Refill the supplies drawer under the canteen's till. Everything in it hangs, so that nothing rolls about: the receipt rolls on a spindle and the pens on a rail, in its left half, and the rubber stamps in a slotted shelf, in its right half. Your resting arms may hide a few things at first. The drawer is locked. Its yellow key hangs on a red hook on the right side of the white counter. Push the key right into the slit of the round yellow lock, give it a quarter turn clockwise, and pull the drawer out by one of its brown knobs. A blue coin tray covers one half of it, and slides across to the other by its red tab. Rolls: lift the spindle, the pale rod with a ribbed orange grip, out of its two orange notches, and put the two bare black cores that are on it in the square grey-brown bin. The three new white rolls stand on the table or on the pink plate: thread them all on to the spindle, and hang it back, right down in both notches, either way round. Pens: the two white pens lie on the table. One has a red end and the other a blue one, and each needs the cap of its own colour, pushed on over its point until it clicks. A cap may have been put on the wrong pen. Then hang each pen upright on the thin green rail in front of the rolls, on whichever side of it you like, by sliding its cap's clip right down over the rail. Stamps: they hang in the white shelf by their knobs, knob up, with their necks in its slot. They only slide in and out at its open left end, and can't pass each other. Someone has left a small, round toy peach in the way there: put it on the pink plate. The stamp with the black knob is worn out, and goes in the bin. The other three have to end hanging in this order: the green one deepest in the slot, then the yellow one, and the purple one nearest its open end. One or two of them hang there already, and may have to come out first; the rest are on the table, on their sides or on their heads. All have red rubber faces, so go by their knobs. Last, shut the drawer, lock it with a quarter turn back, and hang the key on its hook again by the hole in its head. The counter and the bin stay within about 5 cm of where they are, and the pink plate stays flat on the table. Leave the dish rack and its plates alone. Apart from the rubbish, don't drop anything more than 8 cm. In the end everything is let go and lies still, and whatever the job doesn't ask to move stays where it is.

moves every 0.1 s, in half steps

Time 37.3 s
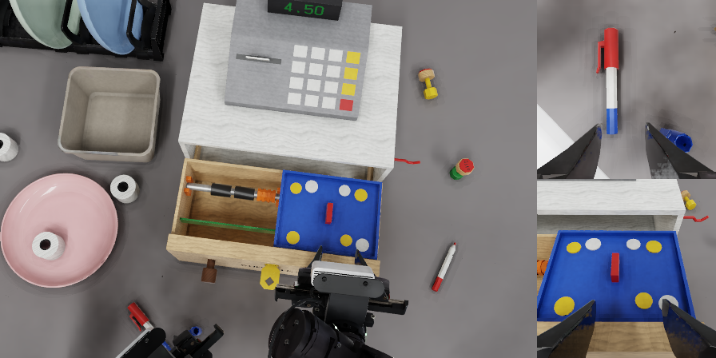C574 R530686277509558581599501489050 L465718242470588537574496568030

L488500493497496510500
L484498497499498510500
L482496499500498508500
L482498499500498508500
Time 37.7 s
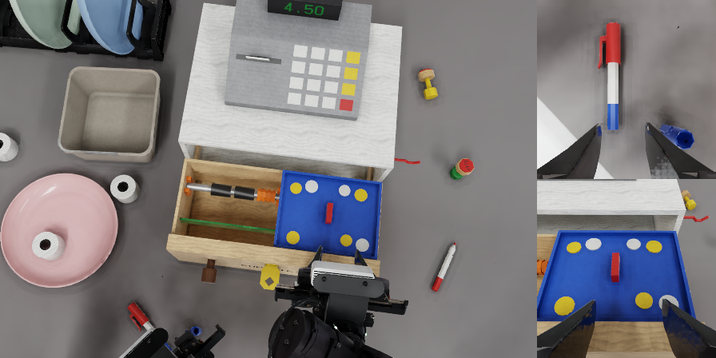C574 R530686277509558581599501489050 L466719242469588536573497569030

L482498499500498508500
L484498499500500508500
L488498501500500506500
L492498500
